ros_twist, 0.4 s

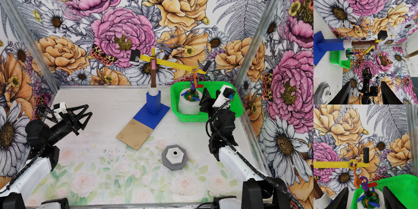R 407 -290 307, 99 -3 14, 1 -96 -30, 54. L 333 217 279, 71 -70 7, -7 3 100, 47. Camera -145 -50 876, 65 -1 -76, -2 -100 0

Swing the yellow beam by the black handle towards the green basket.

finished: true
